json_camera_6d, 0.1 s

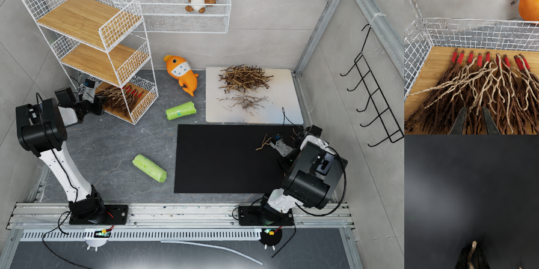R 333 132 949, -9 40 91, 88 -40 27, 7. L -446 -166 1043, 36 -47 80, 91 37 -19, 15. Camera 891, 3 -51 -86
{"right": {"position": [0.333, 0.132, 0.949], "rotation": [-0.472, -0.822, 0.318, 0.877, -0.401, 0.266], "gripper": 0.007}, "left": {"position": [-0.446, -0.166, 1.043], "rotation": [0.205, -0.801, -0.563, 0.912, 0.365, -0.188], "gripper": 0.015}}

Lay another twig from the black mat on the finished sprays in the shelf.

{"right": {"position": [0.334, 0.132, 0.949], "rotation": [-0.473, -0.822, 0.318, 0.876, -0.401, 0.267], "gripper": 0.000}, "left": {"position": [-0.453, -0.139, 1.003], "rotation": [0.215, -0.798, -0.563, 0.902, 0.383, -0.199], "gripper": 0.016}}
